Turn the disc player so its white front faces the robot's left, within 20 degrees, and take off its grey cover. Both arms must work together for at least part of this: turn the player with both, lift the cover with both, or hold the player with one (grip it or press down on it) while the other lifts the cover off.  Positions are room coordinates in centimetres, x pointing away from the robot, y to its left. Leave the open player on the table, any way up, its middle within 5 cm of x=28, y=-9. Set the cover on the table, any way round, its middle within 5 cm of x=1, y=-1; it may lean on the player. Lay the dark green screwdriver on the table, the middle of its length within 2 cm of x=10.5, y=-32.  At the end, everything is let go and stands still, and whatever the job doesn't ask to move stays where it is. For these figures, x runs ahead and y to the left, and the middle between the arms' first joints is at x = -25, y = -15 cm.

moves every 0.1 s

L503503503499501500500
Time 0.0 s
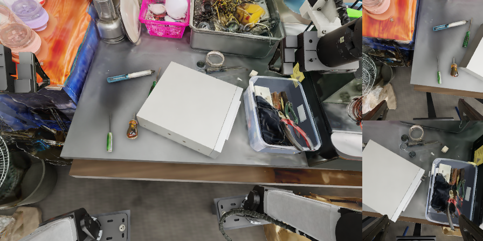C563 R564572320494588547600502510093 L427573302495589546599501510093

L506506506
L513515514497504498492
L521522521496506497492
L516519518496504497495
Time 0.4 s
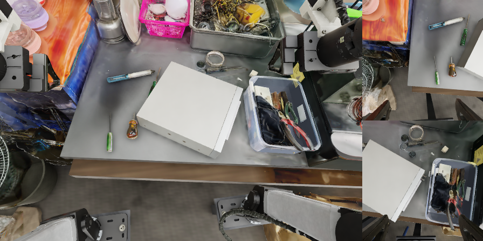C563 R564572320494588547600502510093 L431578306498590543600500505086

L517519520497504497491
L519519522497504497491
L525523526496506497495
L526527528495507497492
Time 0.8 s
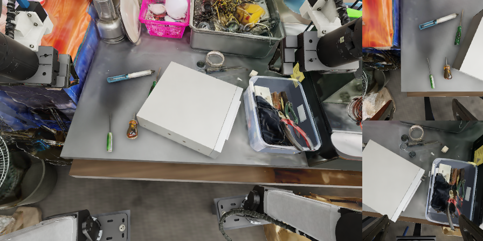C563 R564572320494588547600502510093 L436583312502592540600498499077

L526528528495506497492
L526526527496506496495
L527526527496506496491
L527526527496507496491
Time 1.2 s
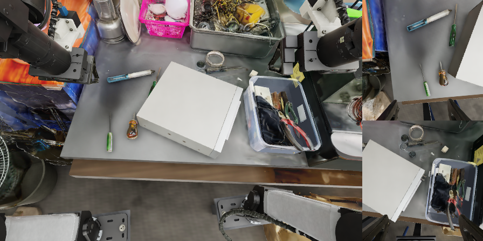C563 R564572320494588547600502510093 L444592321507594534600496491066

L528526527496507495495
L529525528496507495491
L530522529496507495491
L530519530497508495495
